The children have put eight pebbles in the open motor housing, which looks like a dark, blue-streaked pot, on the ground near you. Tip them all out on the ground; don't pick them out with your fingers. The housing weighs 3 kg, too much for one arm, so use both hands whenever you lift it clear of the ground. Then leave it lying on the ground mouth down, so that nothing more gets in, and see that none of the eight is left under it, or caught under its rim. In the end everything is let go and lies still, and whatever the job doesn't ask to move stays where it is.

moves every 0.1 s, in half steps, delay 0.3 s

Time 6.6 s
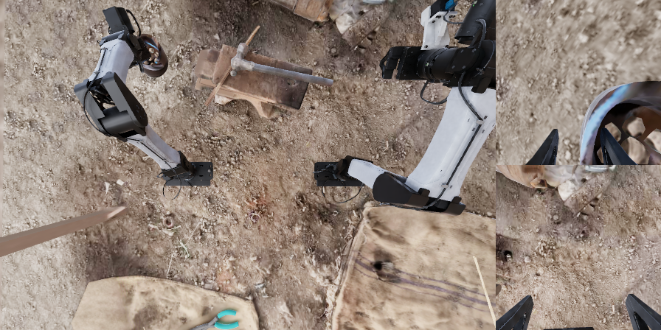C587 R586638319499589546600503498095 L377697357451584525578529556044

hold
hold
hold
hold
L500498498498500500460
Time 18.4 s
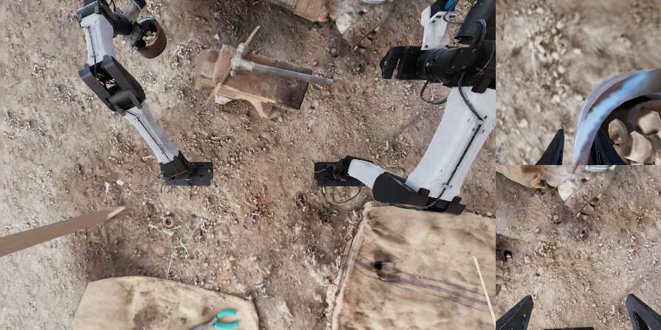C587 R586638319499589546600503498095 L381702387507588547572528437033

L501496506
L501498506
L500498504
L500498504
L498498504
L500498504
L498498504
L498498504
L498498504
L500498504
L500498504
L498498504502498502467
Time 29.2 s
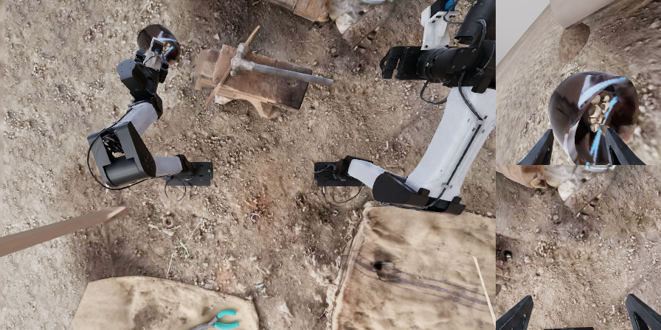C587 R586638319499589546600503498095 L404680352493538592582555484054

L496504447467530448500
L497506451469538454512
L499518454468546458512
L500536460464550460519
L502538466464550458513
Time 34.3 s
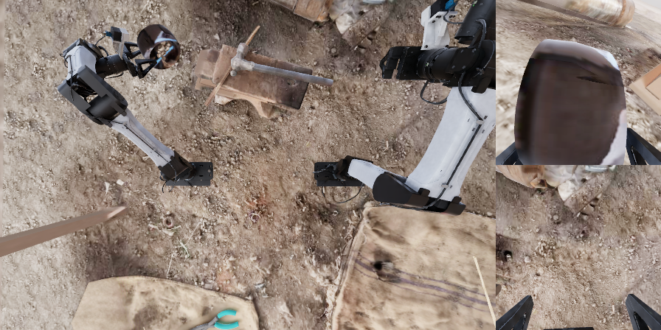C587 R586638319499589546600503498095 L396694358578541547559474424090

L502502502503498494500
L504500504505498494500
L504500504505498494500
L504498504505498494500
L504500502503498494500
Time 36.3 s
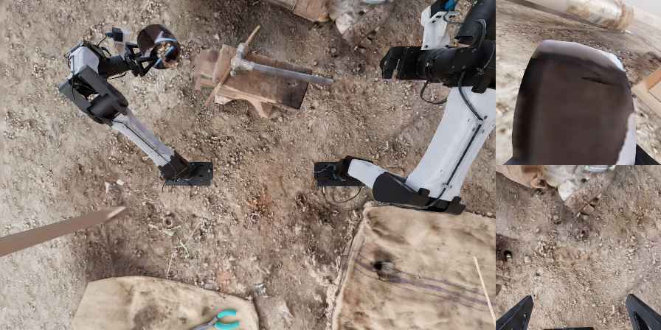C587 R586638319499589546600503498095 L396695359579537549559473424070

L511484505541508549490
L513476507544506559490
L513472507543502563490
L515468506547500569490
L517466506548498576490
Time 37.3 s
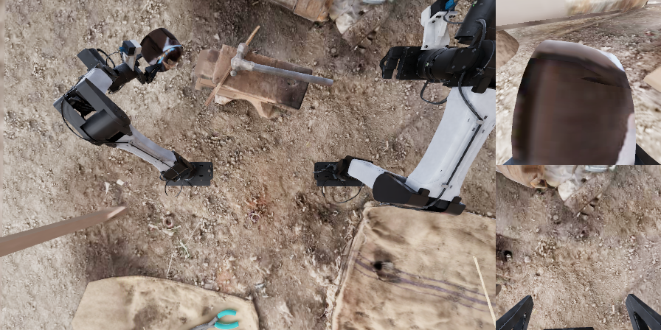C587 R586638319499589546600503498095 L401691353558544568568519429070

L514480502539482563490
L514486502534484554490
L514490500529486545490
L514494500524490539490
L516498498519494532490
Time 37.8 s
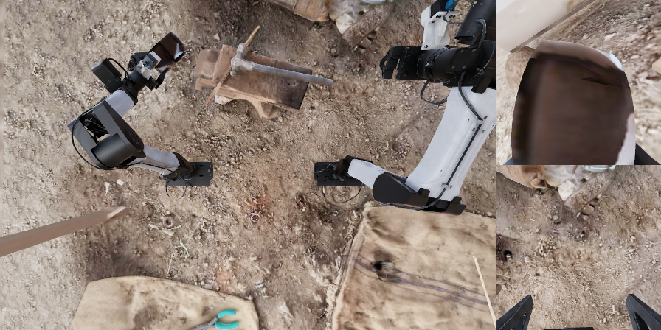C587 R586638319499589546600503498095 L407689349538544582563553443070

L517502496514500524490
L519506492510504519490
L511502493505512511490
L505498492502518504490
L474478499504526496490
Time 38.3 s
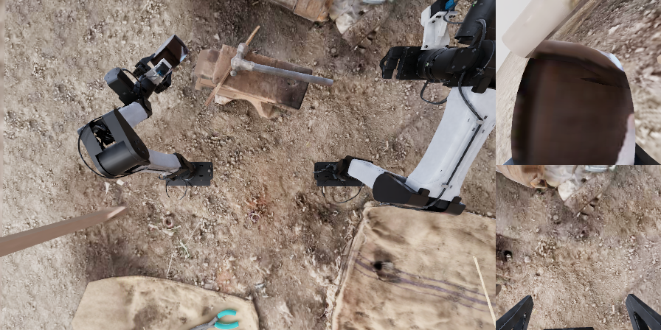C587 R586638319499589546600503498095 L409690347529539587557567452070

L449456505509534489490
L433448505510532485490
L423436506513524487490
L422436498513512493490
L424438492514504500490
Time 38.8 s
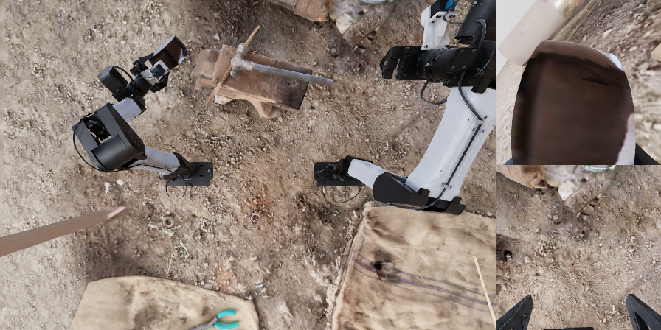C587 R586638319499589546600503498095 L406690348544537582553562443070

L422436481517500506490
L420436473521500510490
L417434467525498515490
L415434465528496517490
L416434463532494522490
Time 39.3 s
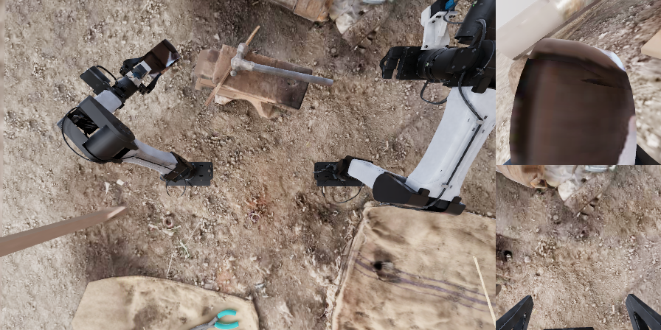C587 R586638319499589546600503498095 L397691344551538577559550436071

L416432461533492526490
L416434457533488528490
L417434451533486530490
L419436445535486532490
L424436439532486536490
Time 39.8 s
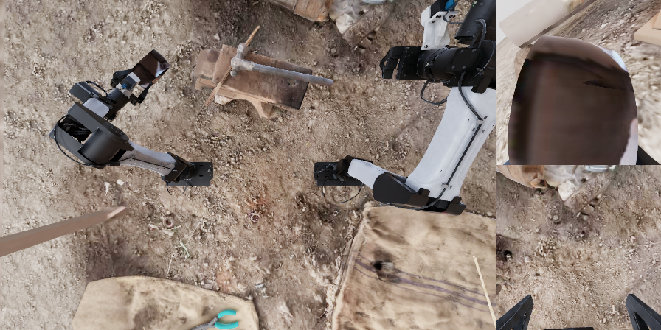C587 R586638319499589546600503498095 L387692334546538580563550440071

L424434437532484538490
L425434433530480537490
L424434439530478541490
L423434445529478545490
L433434465525476547490
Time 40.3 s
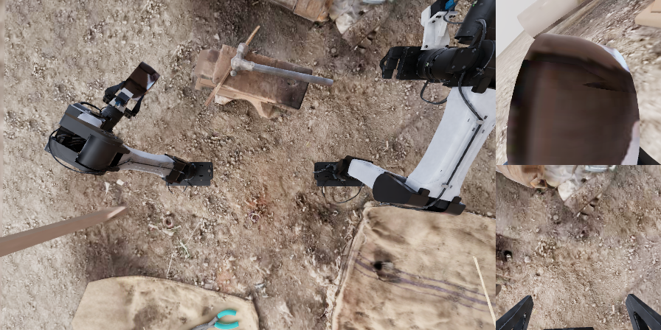C587 R586638319499589546600503498095 L379693322536535586567555450070

L442438480521474547490
L469450489516474540490
L485460494509474531490
L484464496506478523490
L490470499503480512490
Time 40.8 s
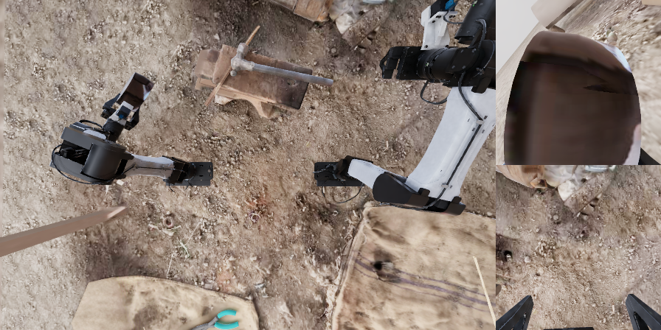C587 R586638319499589546600503498095 L376693314522533592566564461071

L496476500502484502490
L504480498500486498490
L508484501501488494490
L510486499501488490490
L512488499499490488490
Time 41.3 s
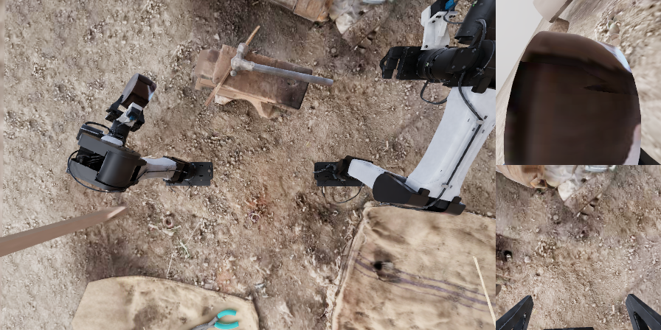C587 R586638319499589546600503498095 L378693314511534593561571466070

L514490498498490484490
L518494498498492482490
L523496496498492480490
L523496496498494478490
L521496496498494478490
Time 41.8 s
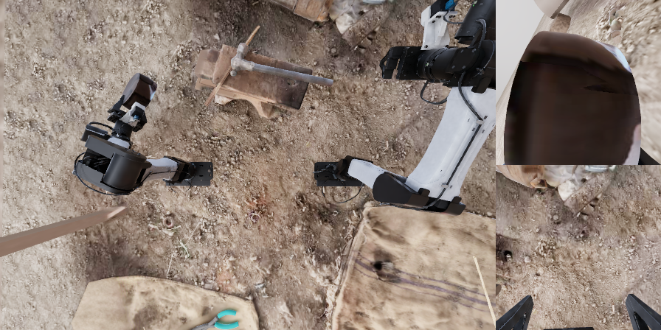C587 R586638319499589546600503498095 L379693314506535594560574469070

L518496498499496476490
L518496498499496476490
L518496498497496475490
L518496498497496475490
L518496498499498476490
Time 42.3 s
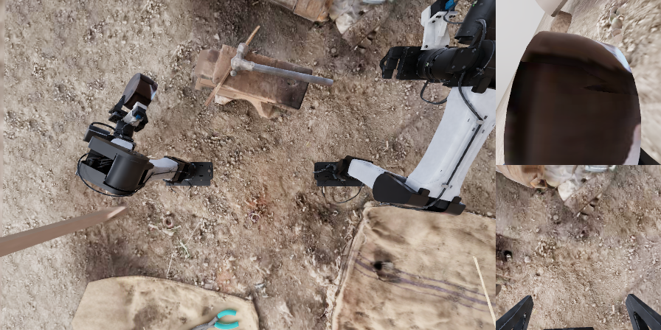C587 R586638319499589546600503498095 L380693313504534594559575470070

L519498496500500478490
L519498496502502480490
L519498496502502482490
L519498496502502482490
L521498496502502482490
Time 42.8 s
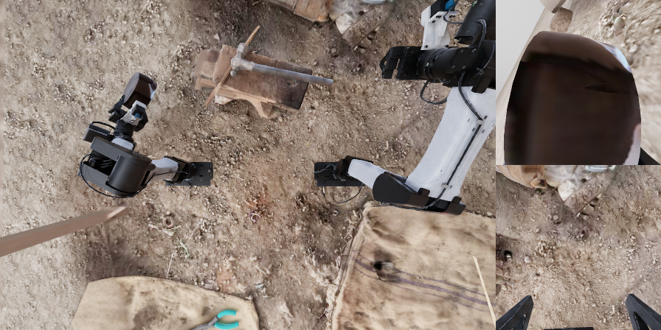C587 R586638319499589546600503498095 L380693314503536593562573470070

L521498496502502482490
L521498496502504482490
L508502499498502498490
L496504500495498513490
L500504500491500527490
L506504501488502541490
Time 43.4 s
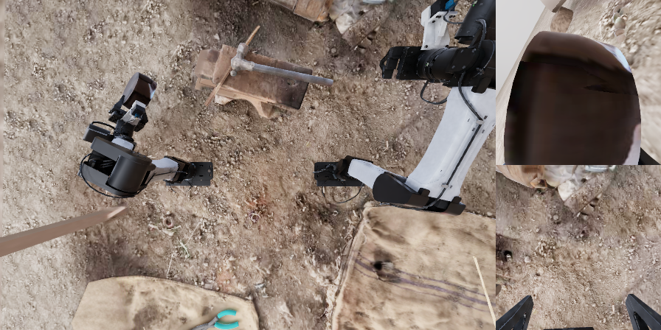C587 R586638319499589546600503498095 L380693314503536593563572470070

L512510501484504551514
L514516500484504553500
L512522497484502553505
L490514501487500567493
L487510507488498559500
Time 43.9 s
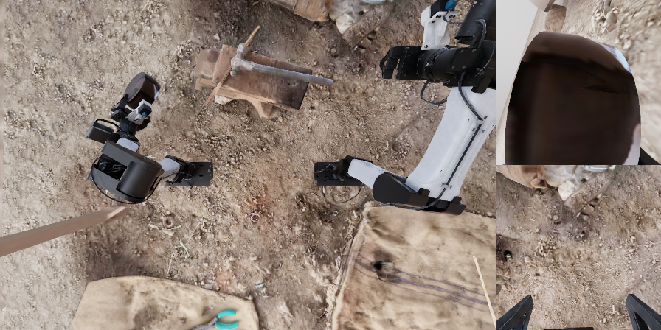C587 R586638319499589546600503498095 L386695313501542591552577463083

L497520506486502557500
L512518499488508537506
L525516491490512517506
L533514469492512497509
L529506453495506487505
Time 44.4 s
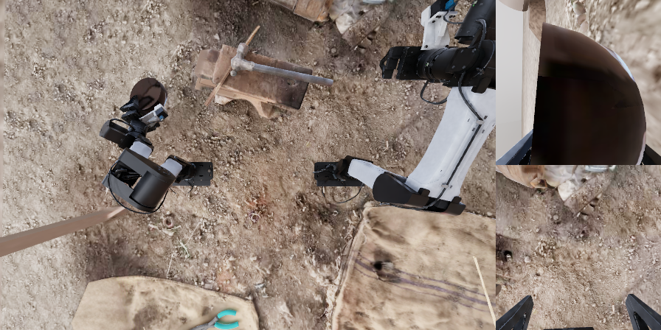C587 R586638319499589546600503498095 L388698312489547588527587458085

L529506433495496473500
L524508424494486465500
L518498431490482465500
L508486443487482470500
L496462463486488484500
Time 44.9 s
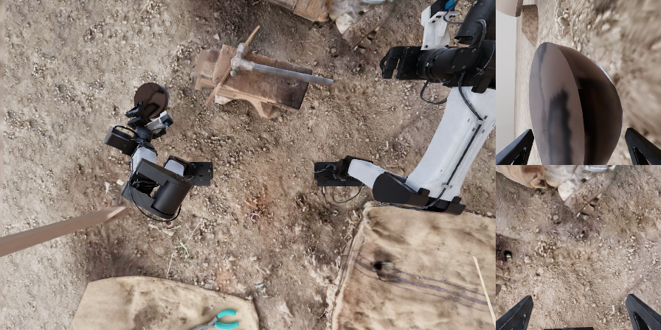C587 R586638319499589546600503498095 L394699302494550586540580456094

L480438478484490498500
L473426489483498510500
L469424491478500516500
L469424493474502517500
L468422495472506521500
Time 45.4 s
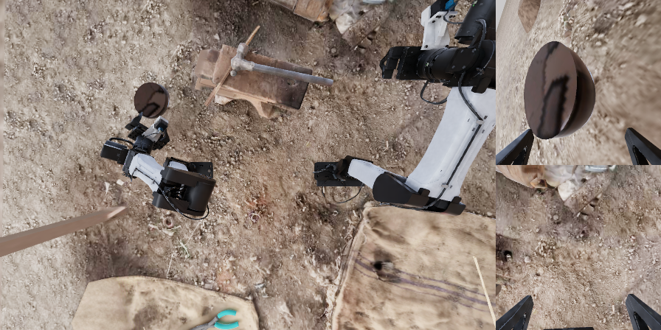C587 R586638319499589546600503498095 L397692295497556583560567457094

L464426502477508526500
L455432507483510530500
L457460505487508531500
L460478502491506531500
L462488498493504529500
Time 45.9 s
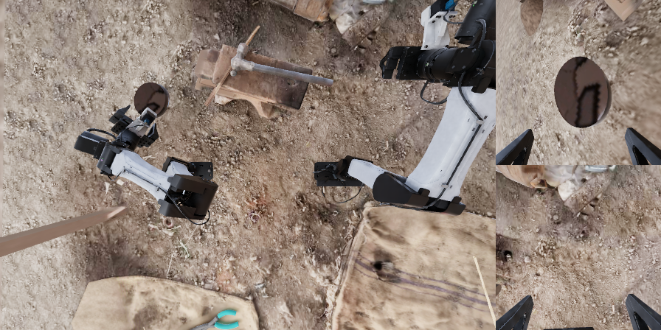C587 R586638319499589546600503498095 L396676296500563578559563449094

L460488500495502532500
L458486501495502532500
L456486501496502534500
L459484504497504530500
L468486503499504524500
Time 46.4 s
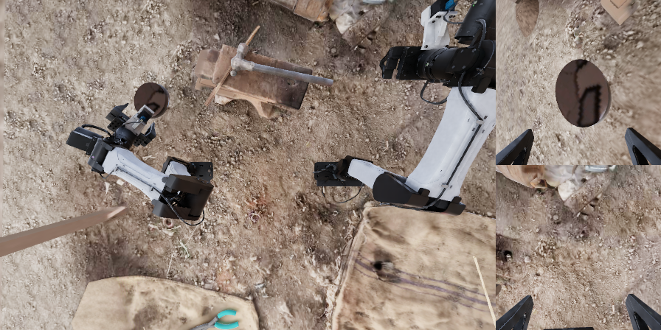C587 R586638319499589546600503498095 L396675296502566575560560446094

L478492502500502516500
L490498501501500508500
hold
hold
L502504500
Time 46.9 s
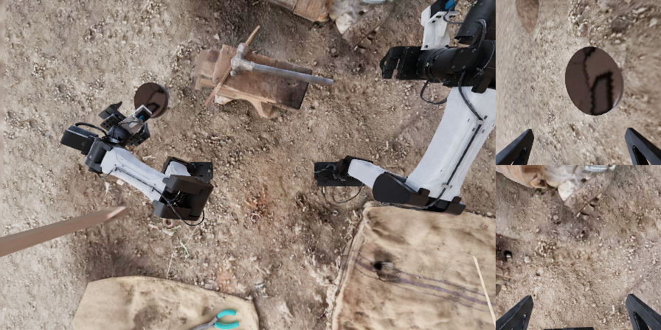C587 R586638319499589546600503498095 L391673297494566575549568445094

L504504498
L504504498
L504504500
L504504500
L504504500
L504504498
L504502500
L504502500
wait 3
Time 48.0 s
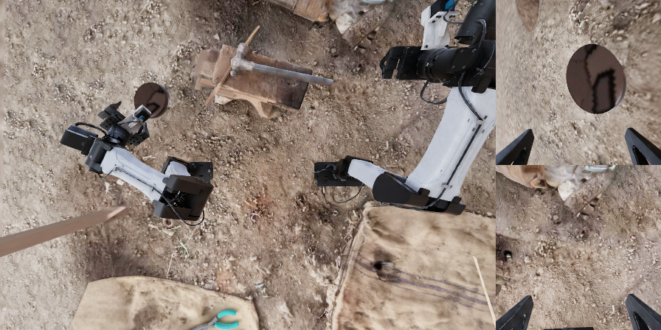C587 R586638319499589546600503498095 L391673297493566575549568445094

hold
hold
hold
hold
hold
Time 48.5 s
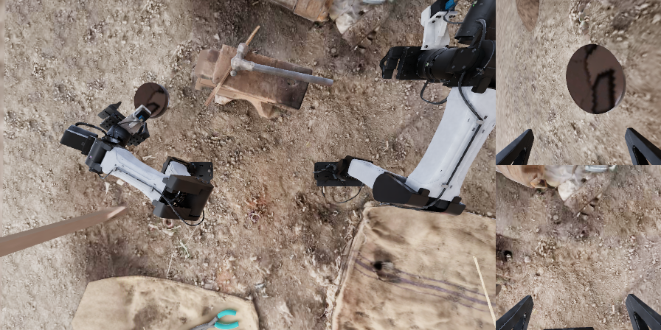C587 R586638319499589546600503498095 L391673297493566575550568445094

hold
hold
hold
hold
hold
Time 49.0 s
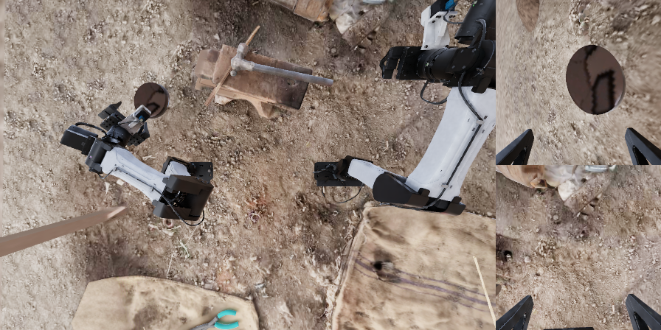C587 R586638319499589546600503498095 L391673297494566575550567445094

done
